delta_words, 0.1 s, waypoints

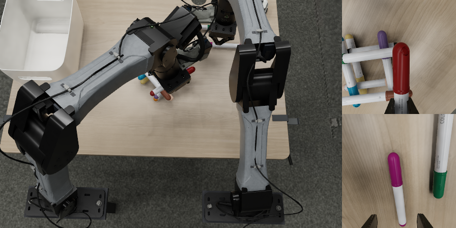R 138 793 493, -2 100 -1, 16 1 99, 45. L 5 740 330, 17 98 11, 55 0 -84, 13. Camera 855, 0 95 31, 100 0 0

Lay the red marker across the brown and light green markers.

R right 7 up 1 away 3 ccw 6 tipright 1 open 1 L right 1 down 1 away 23 tipnear 1 ccw 7 close 4
